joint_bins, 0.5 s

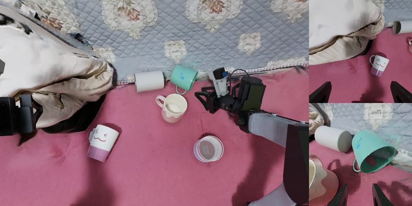R joints -6 108 46 21 -43 -12, 428 -182 81, 63 61 -48, 56 -79 -27, 39. L joints 13 79 102 -86 7 11, 278 292 355, 48 -1 -88, 0 -100 1, 92. Camera 109 12 744, 40 -3 -92, -6 -100 0

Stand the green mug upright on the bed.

120 160 144 139 97 109 105 128 128 128 128 128 128 255
